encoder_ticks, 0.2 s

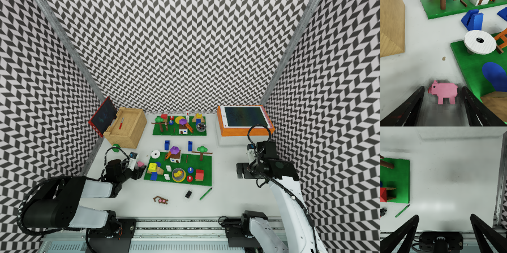R joints -7 56 52 -64 -2 -6, 208 -321 155, 35 0 -94, 0 -100 0, 91. L joints 0 88 11 38 17 15, 305 253 15, 73 -30 -61, -38 -93 0, 66. Camera -47 -54 795, 64 1 -77, 0 -100 -1
1969,2690,2635,1317,2023,1975,91,2051,3049,2169,2485,2239,2221,66

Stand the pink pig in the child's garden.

1968,2695,2638,1313,2010,1972,50,2048,3047,2172,2481,2236,2220,37
